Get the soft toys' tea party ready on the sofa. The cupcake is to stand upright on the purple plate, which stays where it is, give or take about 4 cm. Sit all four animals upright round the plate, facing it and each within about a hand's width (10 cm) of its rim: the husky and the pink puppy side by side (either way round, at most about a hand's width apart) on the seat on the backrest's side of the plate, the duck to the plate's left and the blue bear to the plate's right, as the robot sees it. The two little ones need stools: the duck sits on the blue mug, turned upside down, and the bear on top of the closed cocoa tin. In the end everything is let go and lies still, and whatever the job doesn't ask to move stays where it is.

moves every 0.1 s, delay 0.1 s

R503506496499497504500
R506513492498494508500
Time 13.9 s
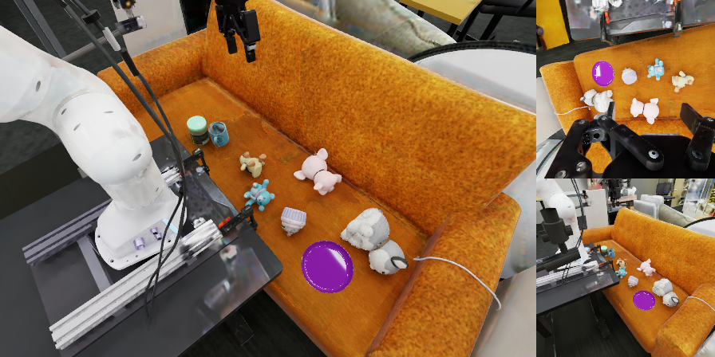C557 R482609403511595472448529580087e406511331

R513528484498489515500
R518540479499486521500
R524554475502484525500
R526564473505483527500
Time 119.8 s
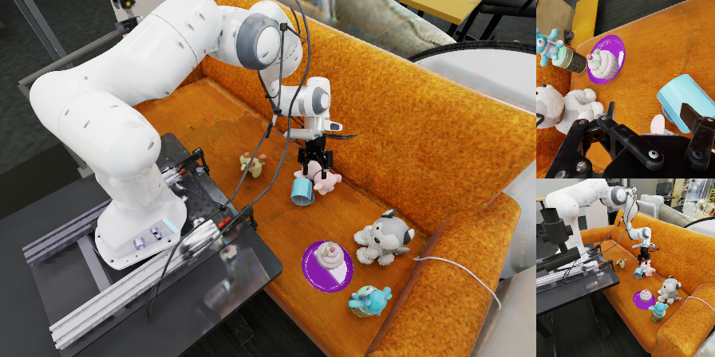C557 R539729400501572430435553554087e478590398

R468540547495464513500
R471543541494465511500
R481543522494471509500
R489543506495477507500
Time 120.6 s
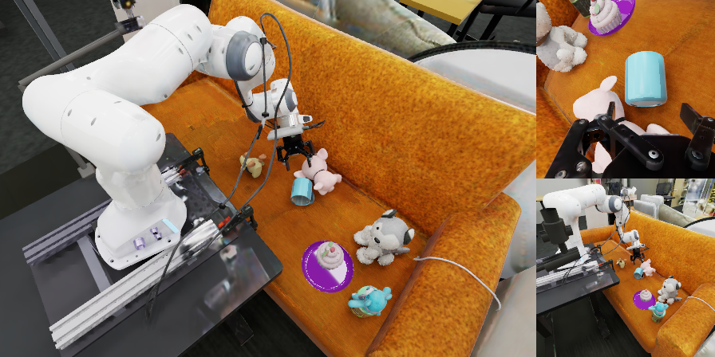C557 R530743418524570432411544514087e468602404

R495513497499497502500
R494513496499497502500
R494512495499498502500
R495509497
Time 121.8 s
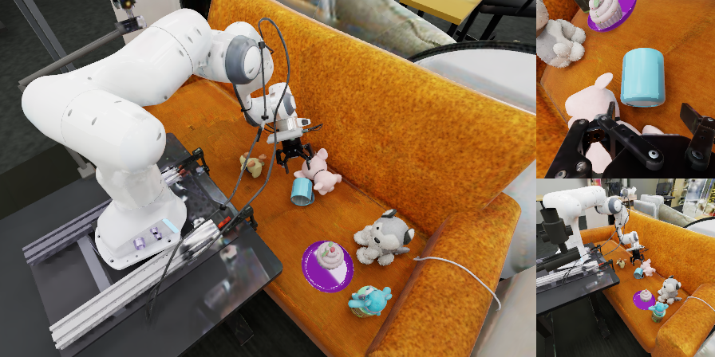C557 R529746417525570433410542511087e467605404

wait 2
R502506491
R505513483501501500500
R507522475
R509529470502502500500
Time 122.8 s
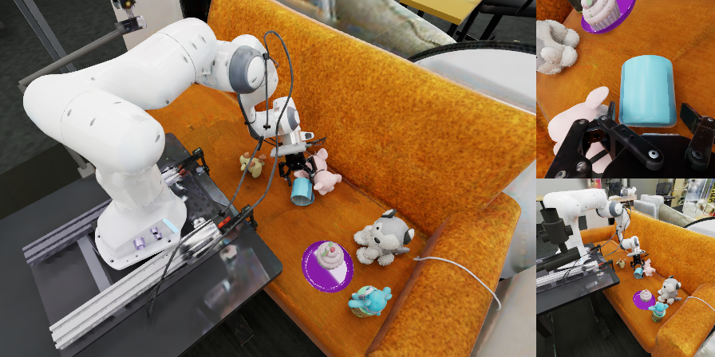C557 R532755405523570432410542512087e470610401

R506514495
R505511498
R504508500
R503507501
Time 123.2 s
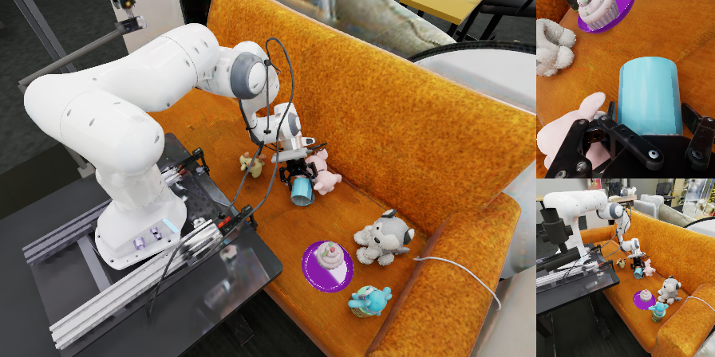C557 R533758403523570432410542513087e471613400

R503506501
R503505501
R503505500502500499460
R503505500502500499460
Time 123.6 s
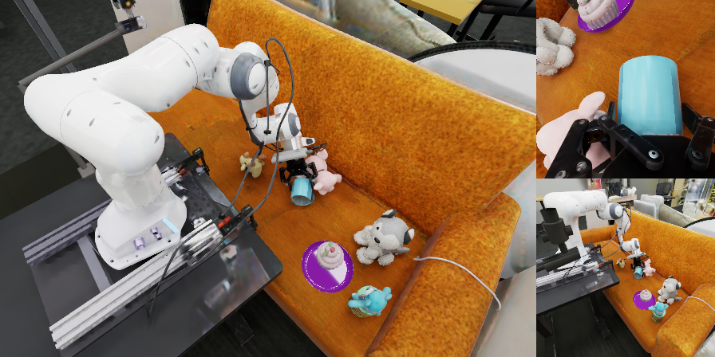C557 R533758403523570432410542513086e471613400

R503505500501500499460
R502504499501500499460
R501504499501500499460
R501504499501500499460
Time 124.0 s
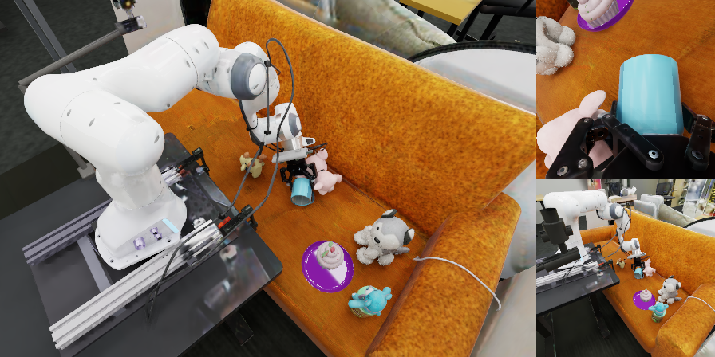C557 R533758403523570433410542513081e471613400

R501504499
R501504499
R501504499
R501504499
R496499497
R491494495
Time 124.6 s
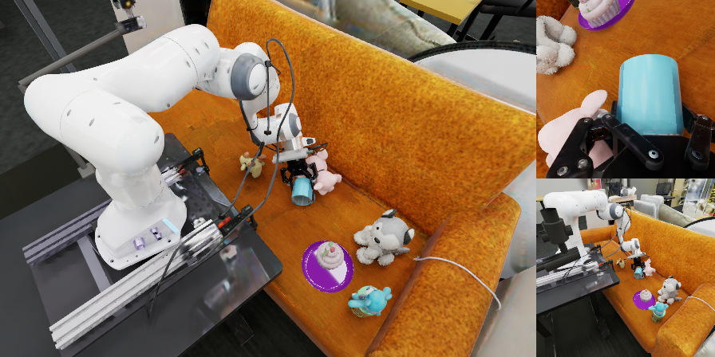C557 R534758403524570433410542512081e471612400

R482483489
R473471484e501449512
R473471484e501452511
R476472487
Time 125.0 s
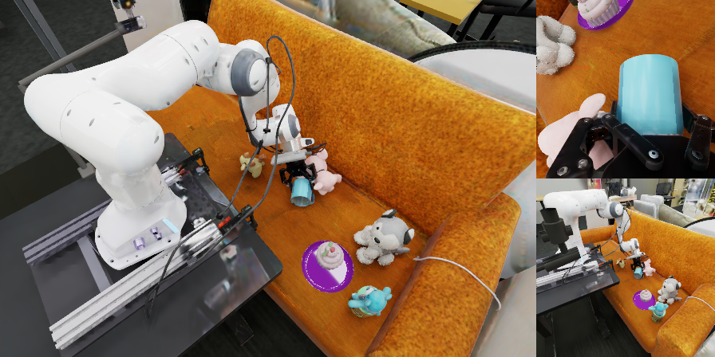C557 R531758401525572435411543513081e471609401

R484473493
R490474496
R493476497
R494478497
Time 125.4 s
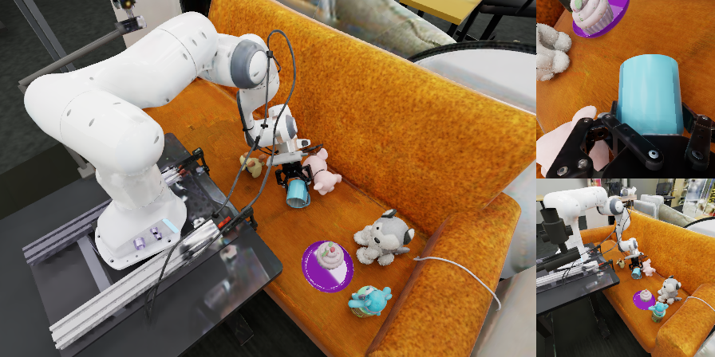C557 R528756400524572435410542513081e471605402

R495480498
R496484497
R496489496
R497494495
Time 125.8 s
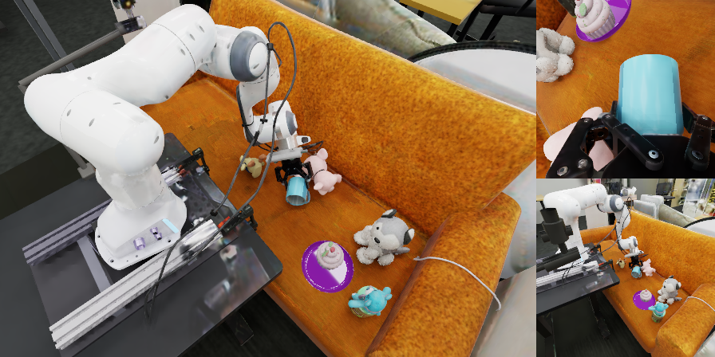C557 R528752400524572435410542514081e472601402

R498498496
R499501498
hold
R502501501
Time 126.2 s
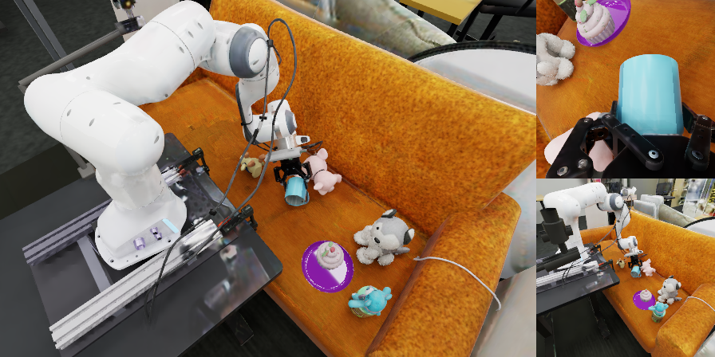C557 R526751399523571434410542514081e472599403

R503502501
R503502501
R504502501
R504502501
R503503501
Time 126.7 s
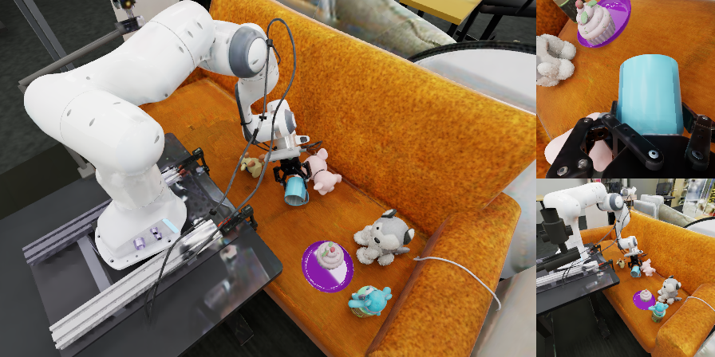C557 R526750399523571433410542513081e471599403

R503503501
R502503500
R501503499
R501502499
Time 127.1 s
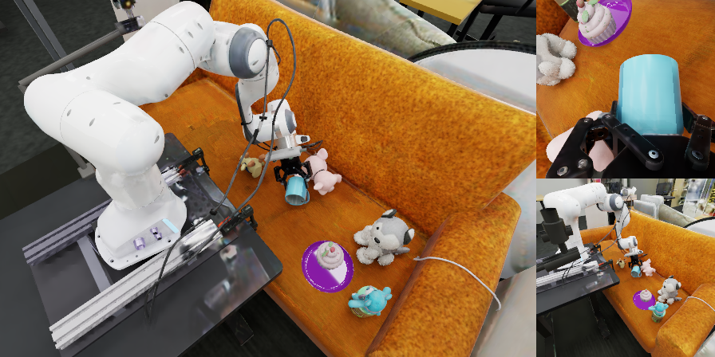C557 R527751399524571434410543513081e471600403

hold
hold
hold
hold
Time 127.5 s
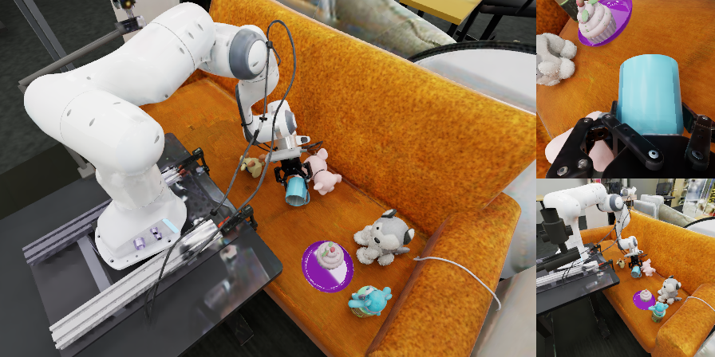C557 R527751399524571433411543513081e471600403

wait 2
R496495497501504497490
R493491494502507493490
R490485488503514485490
R487480482505520479490
R486478478506524474490
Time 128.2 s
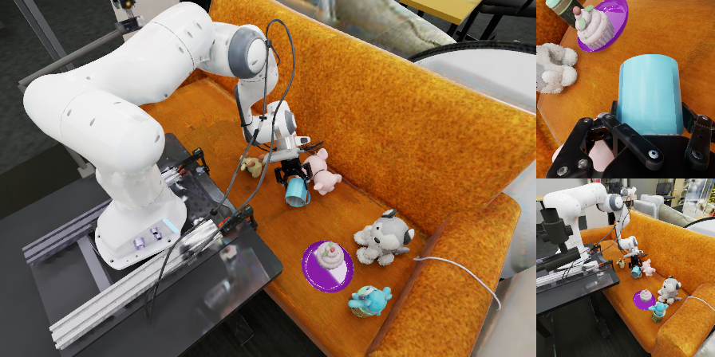C557 R527750397526569432418553523081e470599404

R486477477508526473490
R487478475509527472490
R489479473509527472490
R490480472509528471490
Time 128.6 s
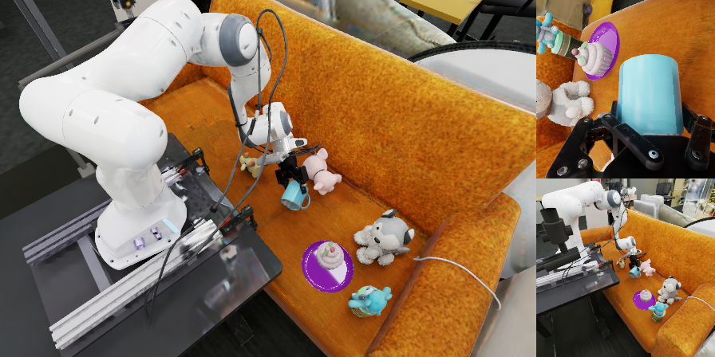C557 R525746391527565429441570541081e465596407

R491482472509528471490
R491483472510528471490
R492484473510527471490
R492485472510527471490
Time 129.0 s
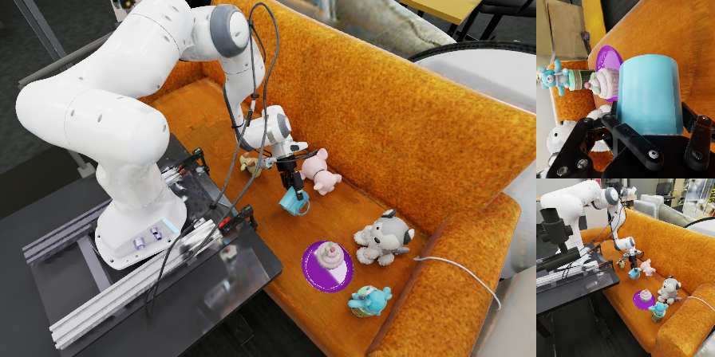C557 R525742383527561426478579557081e461595409

R493486472510528471490
R493487473509528471490
R494488473509528471490
R496490473509527470490
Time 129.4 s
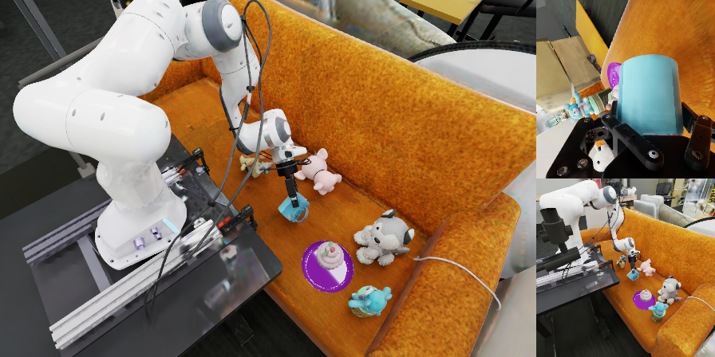C557 R524739375525558423519575563081e457595411

R497493473509527470490
R498495472509526470490
R498497472509526470490
R499498472509526469490
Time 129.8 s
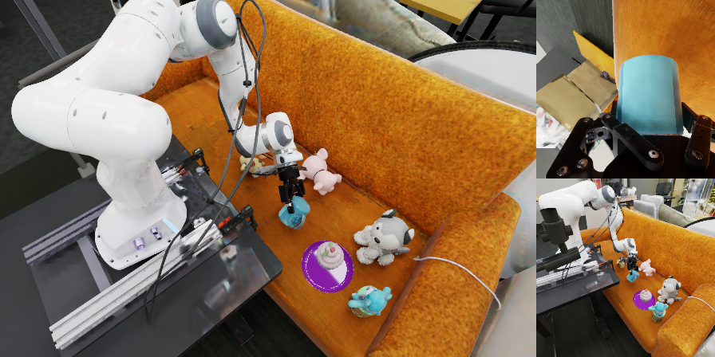C557 R524737367520557420561557555081e454596412

R500499473508526469490
R501501475508526469490e498507500
R501503476508526469490e500508499
R501508478509526470490
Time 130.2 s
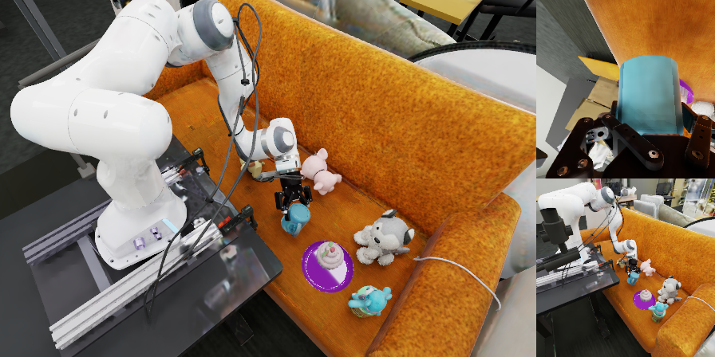C557 R524737361516556419585534540081e453598413

R501512480509526470490
R502516485507521477490
R502519490506515483490
R504516496504508490490
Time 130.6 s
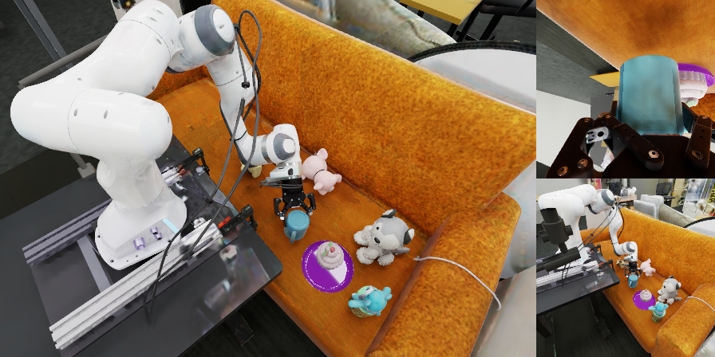C557 R523740355512557419598505518081e453602412

R504512498503504494490
R504507499503502497490
R503504499503502498490e506500498
R502502499503502498490
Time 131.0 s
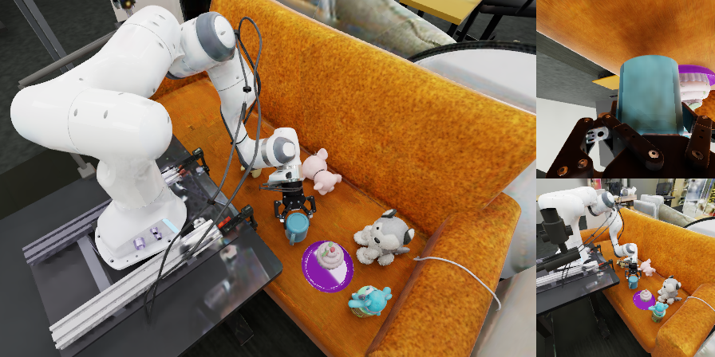C557 R523743355512557419599501515081e453605411

R502502498502501499490
R502502498
R501501498
R500501498
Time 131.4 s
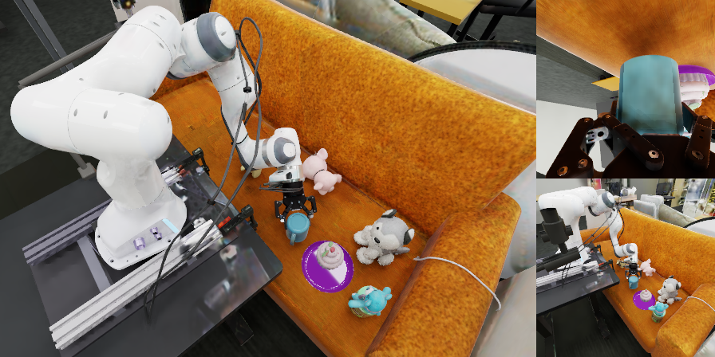C557 R524743355512558419599500515081e453605411

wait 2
R498500500
R497500500
R498500500
R498499500
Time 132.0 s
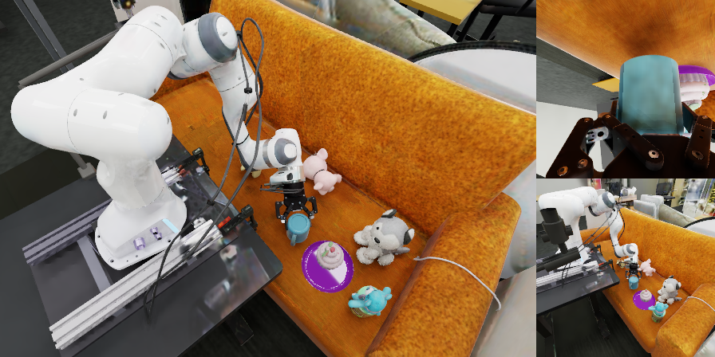C557 R524744355512558420599499514081e454605411

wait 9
R500502501502501500490
R500505502503501501490
R500506501504501501490
R499508501504502501490
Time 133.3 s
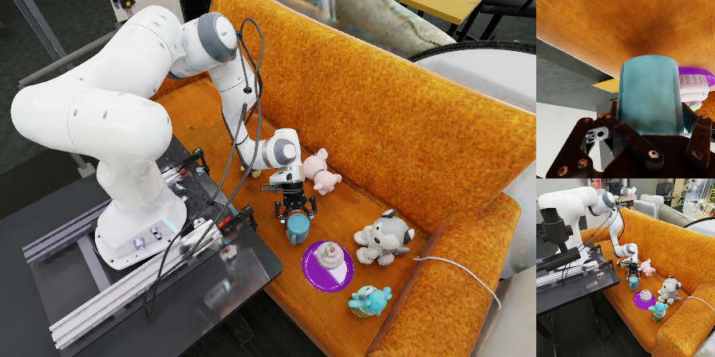C557 R524744355512559420599499515081e454604411

R498510501504503501490
R498510500504503501490e517497494
R499511500503503501490e518499493
R500512500502503501490
